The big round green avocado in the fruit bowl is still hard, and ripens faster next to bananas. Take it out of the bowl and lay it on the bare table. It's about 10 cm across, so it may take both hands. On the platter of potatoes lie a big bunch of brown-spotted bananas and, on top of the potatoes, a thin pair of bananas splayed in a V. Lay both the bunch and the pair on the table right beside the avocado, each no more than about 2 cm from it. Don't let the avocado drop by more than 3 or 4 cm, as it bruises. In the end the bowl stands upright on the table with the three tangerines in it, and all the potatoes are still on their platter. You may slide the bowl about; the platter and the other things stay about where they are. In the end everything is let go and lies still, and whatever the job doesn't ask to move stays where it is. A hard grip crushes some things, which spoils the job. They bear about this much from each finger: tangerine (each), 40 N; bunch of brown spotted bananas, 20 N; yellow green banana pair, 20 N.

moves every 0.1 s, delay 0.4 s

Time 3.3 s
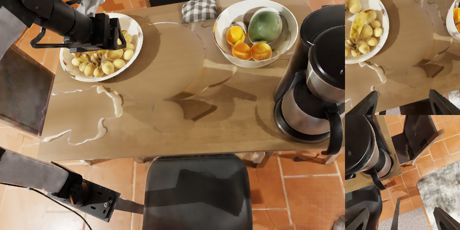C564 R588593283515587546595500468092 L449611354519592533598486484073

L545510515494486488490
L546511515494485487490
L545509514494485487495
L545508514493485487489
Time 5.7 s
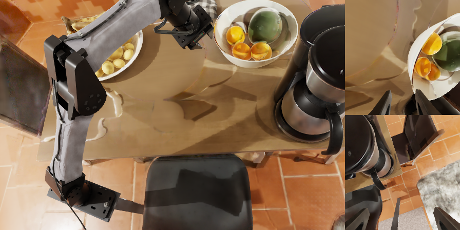C564 R588593283515587546595500468092 L503640374536591521581458542035

L515503500
L513502500
L510500499
L508498499
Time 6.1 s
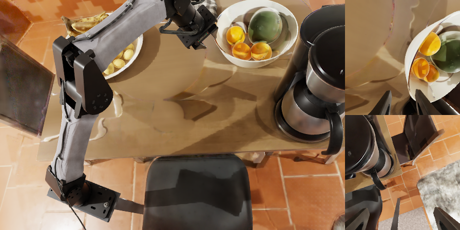C564 R588593283515587546595500468092 L506642375537591521580458542035

L508497499
L508497499
L508497499
L507498498
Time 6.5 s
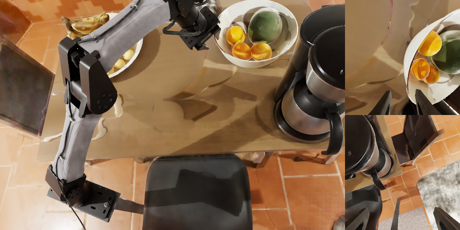C564 R588593283515587546595500468092 L507643375537591521580458542035

L505500498
L502501499
hold
hold
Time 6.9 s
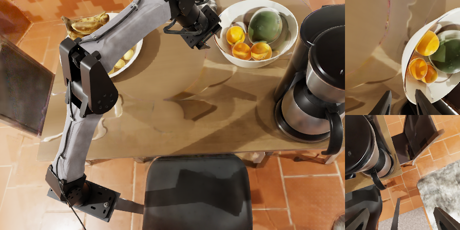C564 R588593283515587546595500468092 L509642376538590521580457542035

hold
hold
L502505501
L505511502
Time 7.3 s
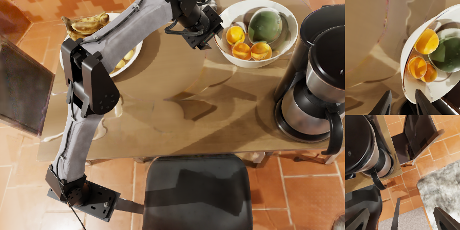C564 R588593283515587546595500468092 L509642375538590521580457542035

L508517503500501501500
L510522503
L510520502500501501495
L509516503501501500495
L507508503501500499494
L505504503501500499494
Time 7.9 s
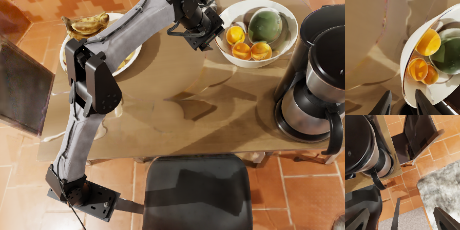C564 R588593283515587546595500468092 L511646376538590520580457542035

L504502502501500500494
L504500502502500499494
L503499501501500500494
L501500500501500500494
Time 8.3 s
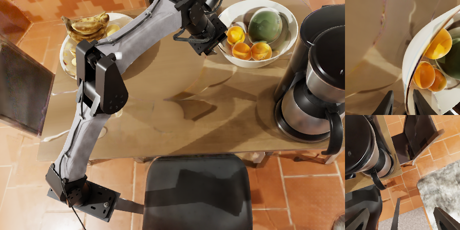C564 R588593283515587546595500468092 L513652376537591518581458542027

L500500500501500500494
L500501500501500500494
L499502498500500501495
L498501498
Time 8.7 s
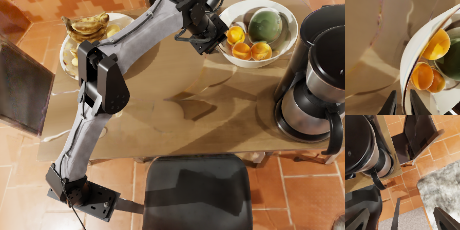C564 R588593283515587546595500468092 L514652377538590519580457542018

hold
hold
L499498500
L500496500
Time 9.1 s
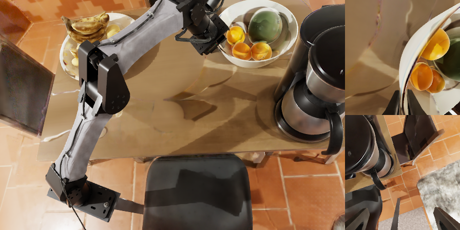C564 R588593283515587546595500468092 L514652377539590519580457541012

L500496500
L500497500
L500496500
L499497500
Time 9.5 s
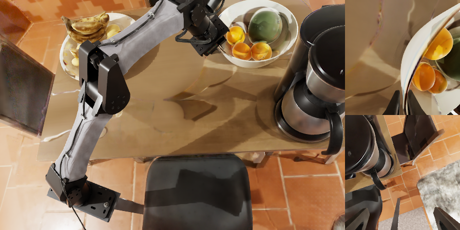C564 R588593283515587546595500468092 L514653376538591519581458541012

L498496499500500500495
L496497498500500501495
L489498495
L484498492498500503500
L476498489497499505495
L471497488497499506495
L465498485496500507495
L462498483496500507507
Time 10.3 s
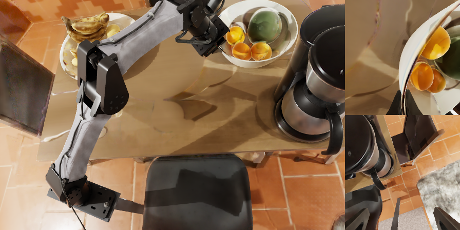C564 R588593283515587546595500468092 L514652375539590520580457541006

L457498483496500508500
L452498483496500509500
L460497490498500507500
L458497490498500508500
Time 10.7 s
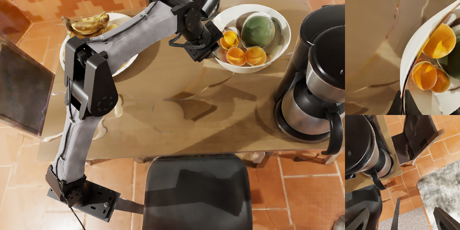C564 R588593283515587546595500468092 L508652370534593517582462542005

L454497489498499509500
L456497490498499509500
L452497489499499507500
L450497489500498506500
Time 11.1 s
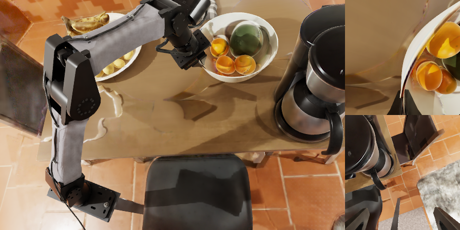C564 R588593283515587546595500468092 L497652363528595511585470543004

L453497491500498505500
L452498490501498505500
L452498490502498503500
L456497490501498503500
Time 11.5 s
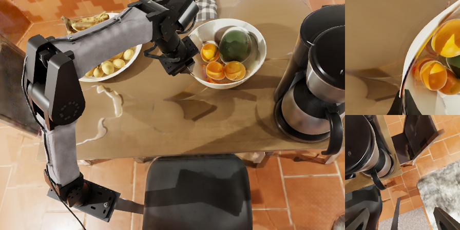C564 R588593283515587546595500468092 L486652357524597508587475543005

L454498489501498504500
L454498488501499503500
L457498489501499503500
L455498488501499503500
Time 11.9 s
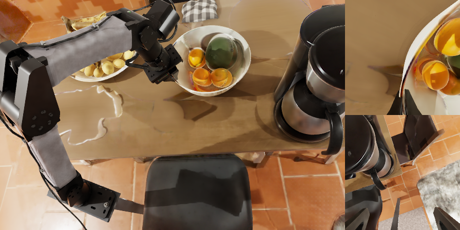C564 R588593283515587546595500468092 L475652351522597508587477543005

L455498487
L459498488
L458499487
L457499486
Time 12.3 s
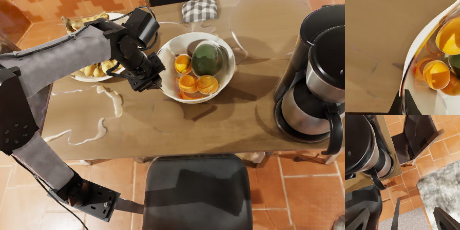C564 R588593283515587546595500468092 L464652347522597508587477543005

L460499487
L459499486
L458499484
L461499485
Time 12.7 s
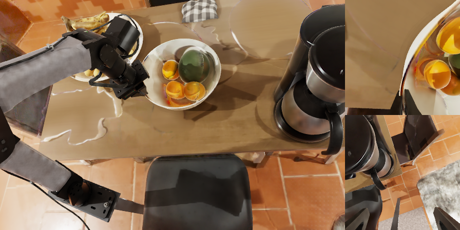C564 R588593283515587546595500468092 L453651341522597509587477544005

L459499484
L458500483
L462500484
L460501483
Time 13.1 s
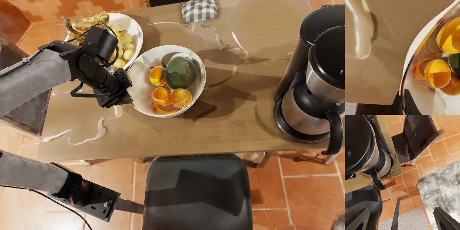C564 R588593283515587546595500468092 L441651336522597509586476544004

L459501483
L462501484
L461501483500501503500
L463501484500502503500
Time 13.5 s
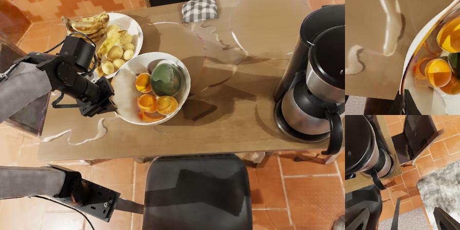C564 R588593283515587546595500468092 L431651331522597510586476545004

L468501486500502503500
L472502487500502504500
L475502489500502503500
L476502488499502503500
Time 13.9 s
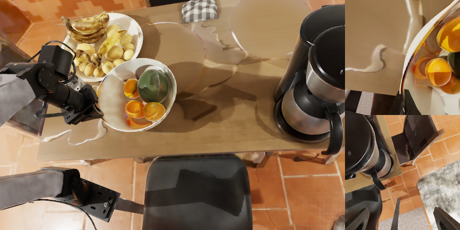C564 R588593283515587546595500468092 L420650326523597510585475546004

L480502491499502503500
L482502492499502504500
L483502492499501504500
L483502491499500504500
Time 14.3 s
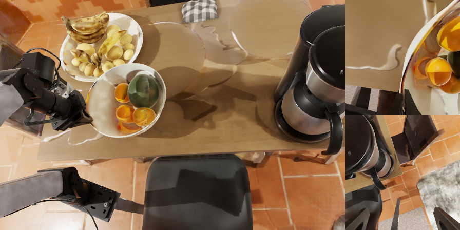C564 R588593283515587546595500468092 L414650323523597510586475545004

L483502491499500504500
L485502493499500503500
L485502493499501503500
L485502493498501504500
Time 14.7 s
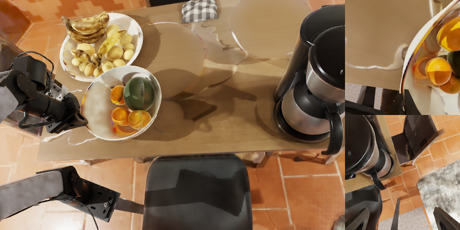C564 R588593283515587546595500468092 L411650321523597511586474544004

L486502493498500504500
L488502494498500504500
L489502495498500504500
L490502495498500504500
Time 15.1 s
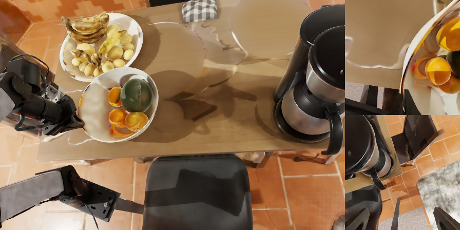C564 R588593283515587546595500468092 L409650320524596511586474544004

L490502495498500504500
L490502495498500504500
L491502496498500504500
L493502497499500504500
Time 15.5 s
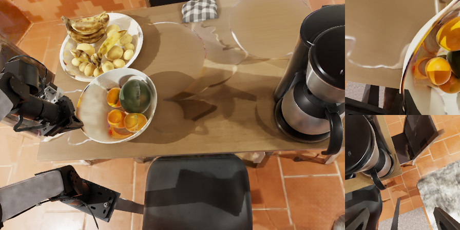C564 R588593283515587546595500468092 L408650320524596511586474543004

L494502498499499503500
L495502498499499503500
L495502499499499503500
L496502499
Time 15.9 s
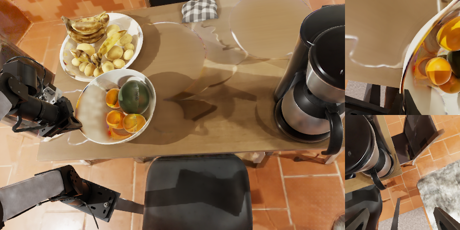C564 R588593283515587546595500468092 L407650319523597511586474543004

L496502499
L499501500499500501514
L502500501500500499512
L504498501501500498520
L507496503501500496513
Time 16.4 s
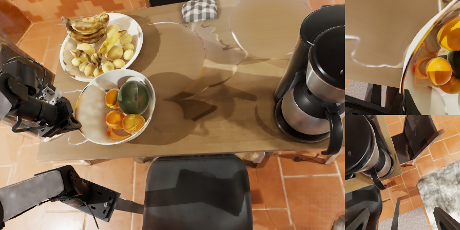C564 R588593283515587546595500468092 L407650319522597511587475543004

L509485504502500494516
L513474507503500493510
L523461518505503495520
L533452530508506497516
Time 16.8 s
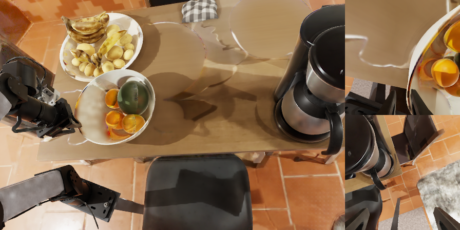C564 R588593283515587546595500468092 L404651318517598508588481544029

L542456533507510500523
L546465531503511502516
L541476525501509502508
L542481525501509503515
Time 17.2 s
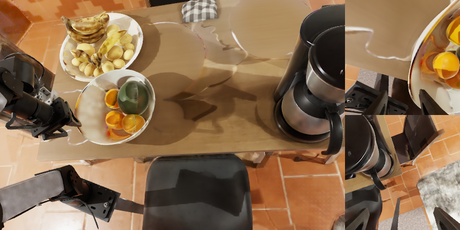C564 R588593283515587546595500468092 L407643318514599505590485541053

L545484525500511505515
L540487522500509502507
L541492521500510503509
L545494521500512504508
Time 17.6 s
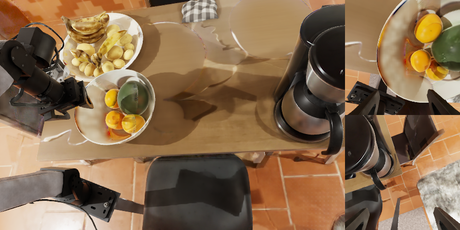C564 R588593283515587546595500468092 L417635325505600504596494526076

L542495519500510502500
L542502519499510502500
L543505520499511503500
L545507520499511502500
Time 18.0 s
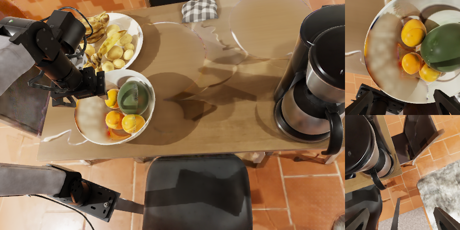C564 R588593283515587546595500468092 L427632331493600503599506511091

L540512515498508500500
L534512512499506498500
L532512510499505497500
L531511509499504496500
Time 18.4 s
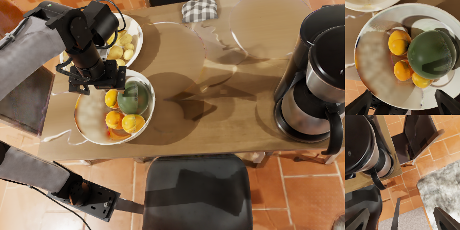C564 R588593283515587546595500468092 L436635338483598504598517497091

L531509508500503494500
L528509506500502493500
L526508504499501492500
L524509503498501492500
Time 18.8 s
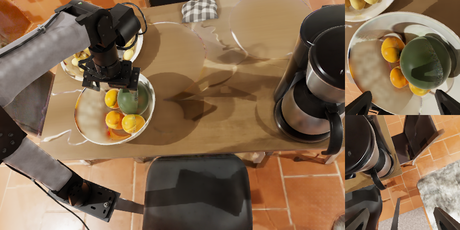C564 R588593283515587546595500468092 L439639340476597503597524492091

L524511502498501492500
L524512501498501492500
L522511498497501493500
L520511496496501494500
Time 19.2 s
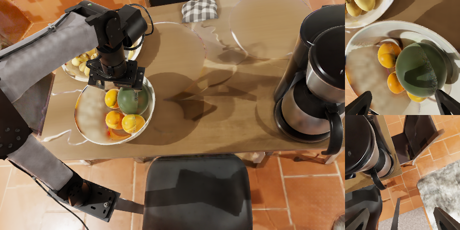C564 R588593283515587546595500468092 L440641342476597505596525491091

L520510495496501494500
L520509495496501494500
L520509495496501493500
L520509494496501493500
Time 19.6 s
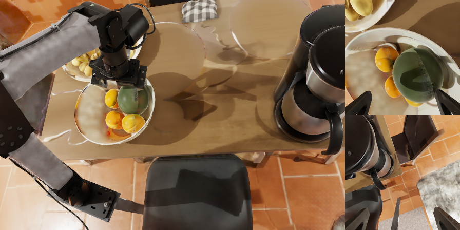C564 R588593283515587546595500468092 L442642344477597507597524491091

L517507494496500493500
L513504494496499494500
L509503495497499495500
L507501497498499497500
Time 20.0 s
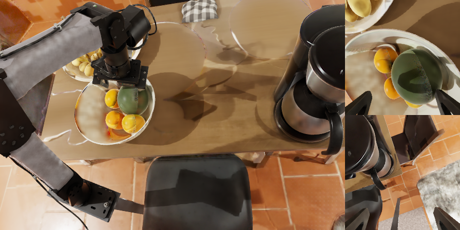C564 R588593283515587546595500468092 L443643344477597507597523490091

L504500499
hold
hold
L500498501
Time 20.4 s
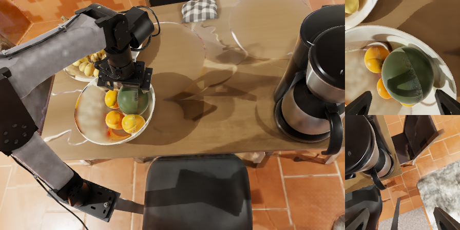C564 R588593283515587546595500468092 L446644343481598503598519489091

L500498501
L500498501
L500498502
L500498502
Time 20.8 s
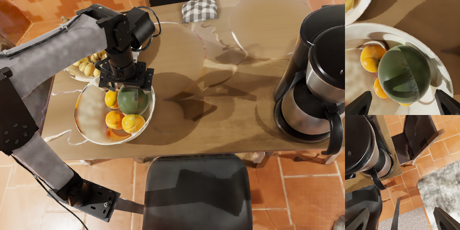C564 R588593283515587546595500468092 L447644342482598503598518490091

L500498502
L500498502
L500499502
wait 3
L497507499505500496500
L494515497510500493500
L489521491510500493500
L487518490509500493500
L490517494505500495500
L491521493
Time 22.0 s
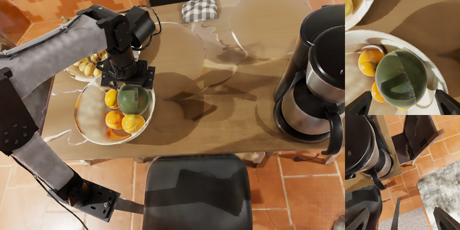C564 R588593283515587546595500468092 L448648344487599509599514491091

L492522492497500499500
L495521491496501499500
L497518489494501498500
L497519489494501498500
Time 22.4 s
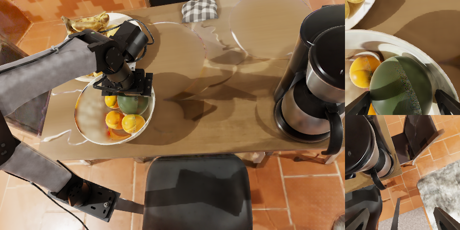C564 R588593283515587546595500468092 L446651345491597521599510492091

L498519488494501498487
L498519488494501498487
L498518488494501498488
L498517488493501498490
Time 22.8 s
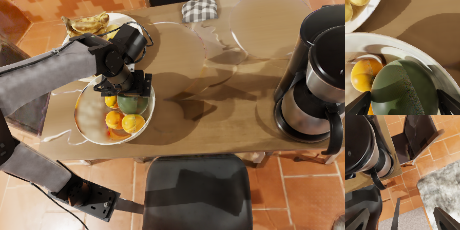C564 R588593283515587546595500468092 L445652345491597522599511493091

L498513488494501498490
L499508488494501498490
L500502489495501497490
L502495491497501496490
L503488491498501496490
L504481491498501496490
L503482493499500496490
L504483499501500495490
L505484502503500494490
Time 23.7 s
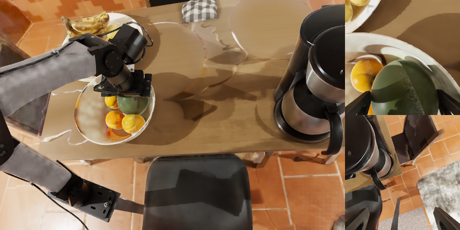C564 R588593283515587546595500468092 L445652345491597522599511493091

L505483502504500495490
L505483503504500495490
L505483503504500495490
L505484503504500495490
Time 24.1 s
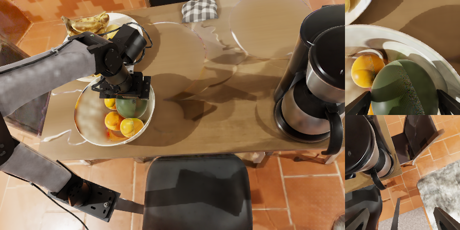C564 R588593283515587546595500468092 L444652342490598517599511492091

L504486503504500496490
L501491503503500498490
L500496503
L499499502
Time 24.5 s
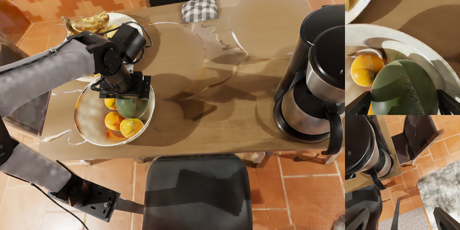C564 R588593283515587546595500468092 L445650342493598517599509492091

hold
hold
hold
hold
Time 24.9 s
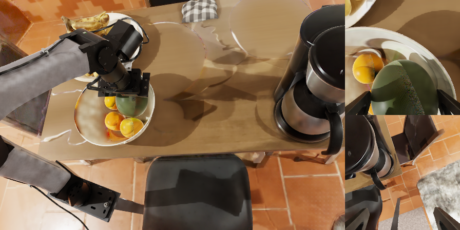C564 R588593283515587546595500468092 L446648342495598519599507492091

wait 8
L499493501
L498486501
L497476501501501499490
L497469500502502499490
L498459504504506499490
L501453508505509499490
L510453515505513500490
L518456519504516501490
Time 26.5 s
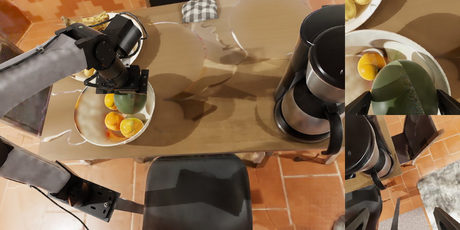C564 R588593283515587546595500468092 L446642342495598519599507491091

L527470523503517503490
L533489525500517505490
L530505519497515507490
L532513516496515507490
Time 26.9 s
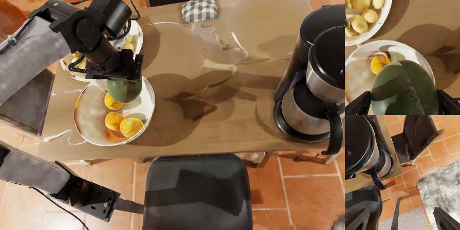C564 R588593283515587546595500468092 L448626345498597525598506483091

L534514518497516507490
L532514517498515507490
L532522515498515508490
L532528514497516509490
